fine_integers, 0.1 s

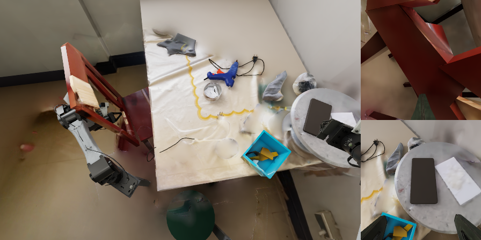R 502 -315 289, 74 3 -68, 5 -100 1, 91. L 303 621 -239, 89 -24 -40, 19 -59 79, 0. Camera 94 32 801, 33 19 -92, 50 -86 0
50237,-31487,28856,-28688,-770,-12606,9112,30333,62113,-23856,20264,8165,11449,0

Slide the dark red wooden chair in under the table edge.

50241,-31484,28849,-28686,-768,-12606,9220,30951,60683,-23595,19941,7922,11205,0
